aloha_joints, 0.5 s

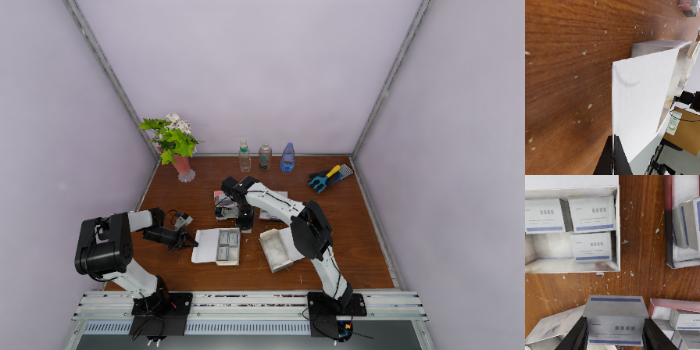R joints 51 122 108 -72 -4 -39, 271 25 106, -2 8 -100, 100 -3 -2, 48. L joints 14 96 41 -52 48 21, 206 231 48, -1 -77 -64, 1 -64 76, 1. Camera -120 -47 889, 64 0 -77, 0 -100 0
[0.243, 1.670, 0.707, -0.900, 0.836, 0.366, 0.01, 0.888, 2.137, 1.880, -1.254, -0.079, -0.683, 0.53]

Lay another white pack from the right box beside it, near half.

[0.243, 1.670, 0.707, -0.900, 0.836, 0.366, 0.00, 1.074, 2.049, 1.817, -1.209, -0.086, -0.524, 0.31]
